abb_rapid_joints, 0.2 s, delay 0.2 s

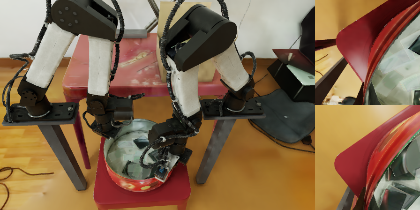R joints 114 130 27 23 -8 -32, -121 -101 -155, -21 11 -97, 55 84 -2, 3. L joints -91 126 25 13 -7 -62, 17 118 -150, 13 -2 -99, -48 -87 -4, 4. Camera -457 0 516, 69 -8 -72, -7 -100 4
T_ROB_R: MoveAbsJ [114.3,129.8,27.3,23.4,-8.1,-31.7], vmax, fine, tool0;
T_ROB_R: g_MoveTo 3.0;
T_ROB_L: MoveAbsJ [-91.4,126.5,24.8,12.9,-7.4,-62.2], vmax, fine, tool0;
T_ROB_L: g_MoveTo 4.1;

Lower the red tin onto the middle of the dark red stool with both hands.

T_ROB_R: MoveAbsJ [114.6,136.7,27.6,28.0,-6.3,-31.8], vmax, fine, tool0;
T_ROB_R: g_MoveTo 0.0;
T_ROB_L: MoveAbsJ [-92.0,137.6,25.2,28.5,-10.2,-63.2], vmax, fine, tool0;
T_ROB_L: g_MoveTo 0.0;
